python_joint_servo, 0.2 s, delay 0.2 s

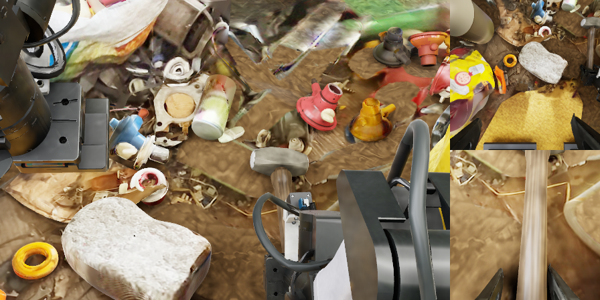R joints -3 107 29 35 -3 -4, 386 -179 15, 73 2 -68, 4 -100 1, 45. L joints -16 78 100 -85 -6 -14, 276 113 348, 48 -1 -88, 0 -100 1, 92. Camera -125 -2 735, 72 -10 -69, -7 -100 6
right.servo_j([-0.046, 1.868, 0.508, 0.608, -0.047, -0.064])
right.gripper.move(0.045)
left.servo_j([-0.275, 1.359, 1.748, -1.475, -0.111, -0.244])
left.gripper.move(0.092)

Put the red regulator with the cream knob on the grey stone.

right.servo_j([-0.061, 1.736, 0.672, 0.377, -0.012, 0.032])
right.gripper.move(0.059)
